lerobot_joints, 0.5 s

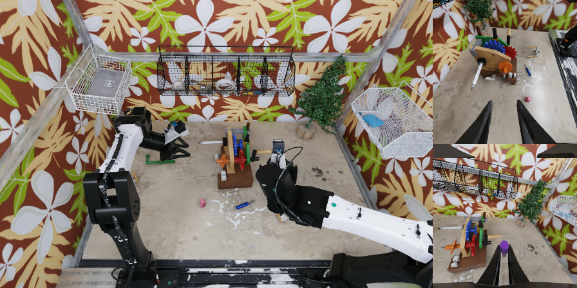R joints 60 73 60 -16 69 17, 294 -107 317, 97 -18 -19, -15 -97 17, 11. L joints 4 106 97 -70 55 77, 383 190 235, 15 -81 -56, -98 -17 -2, 36. Camera -125 85 874, 64 -1 -77, -1 -100 0
{"right_j1.pos": 59.9, "right_j2.pos": 73.4, "right_j3.pos": 60.4, "right_j4.pos": -15.6, "right_j5.pos": 68.6, "right_j6.pos": 17.0, "right_grip.pos": 12, "left_j1.pos": 4.1, "left_j2.pos": 105.7, "left_j3.pos": 96.6, "left_j4.pos": -69.8, "left_j5.pos": 55.3, "left_j6.pos": 77.0, "left_grip.pos": 40}

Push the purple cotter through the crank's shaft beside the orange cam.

{"right_j1.pos": 57.4, "right_j2.pos": 93.3, "right_j3.pos": 68.9, "right_j4.pos": 18.0, "right_j5.pos": 68.2, "right_j6.pos": 18.3, "right_grip.pos": 0, "left_j1.pos": 4.1, "left_j2.pos": 105.7, "left_j3.pos": 96.6, "left_j4.pos": -69.8, "left_j5.pos": 55.3, "left_j6.pos": 77.0, "left_grip.pos": 40}
